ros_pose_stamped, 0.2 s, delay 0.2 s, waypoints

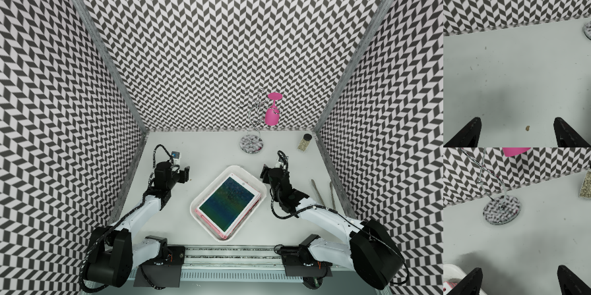R 340 -193 171, 91 -6 -41, -15 -97 -18, 69. L 361 245 152, 85 -15 -50, -19 -98 -3, 69. Camera -119 24 907, 62 2 -78, 1 -100 -2
right_pose: {position: {x: 0.3403, y: -0.1930, z: 0.1712}, orientation: {x: -0.832, y: 0.111, z: -0.542, w: 0.036}}
right_gripper: {position: 0.0690}
left_pose: {position: {x: 0.3610, y: 0.2454, z: 0.1522}, orientation: {x: 0.862, y: -0.090, z: 0.497, w: 0.033}}
left_gripper: {position: 0.0693}

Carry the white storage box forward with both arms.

right_pose: {position: {x: 0.3040, y: -0.1856, z: 0.1557}, orientation: {x: -0.875, y: 0.198, z: -0.442, w: 0.010}}
right_gripper: {position: 0.0594}
left_pose: {position: {x: 0.3379, y: 0.2150, z: 0.1451}, orientation: {x: 0.907, y: -0.165, z: 0.382, w: 0.060}}
left_gripper: {position: 0.0593}
